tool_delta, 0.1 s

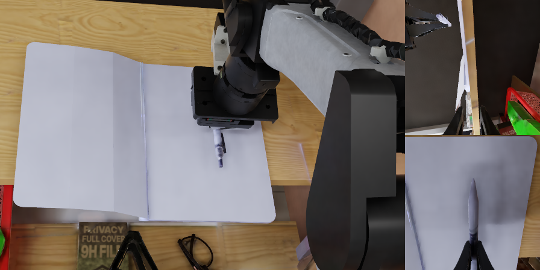R 155 637 457, -2 98 20, 100 0 8, 9. L 57 681 294, -3 9 100, -5 99 -9, 22. Camera 683, 17 81 55, 98 -21 0

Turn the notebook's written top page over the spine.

R498496518500499500494 L496492488502497496499
